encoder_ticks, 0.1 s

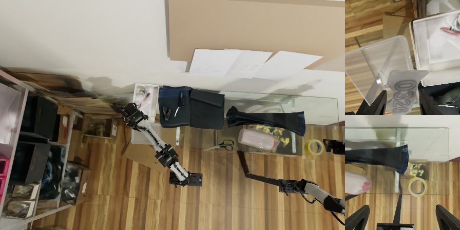R joints -13 76 98 -85 -7 -12, 268 -392 317, 47 2 -88, 2 -100 -1, 94. L joints 43 125 118 -80 -2 -33, 313 650 129, 0 6 -100, 97 -24 -1, 45. Camera 124 442 1499, 19 2 -98, 7 -100 0
1898,2914,3159,1085,1967,1907,94,2536,3475,3390,1135,2023,1668,45

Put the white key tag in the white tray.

1898,2914,3159,1085,1967,1907,94,2494,3520,3455,1150,1997,1729,0
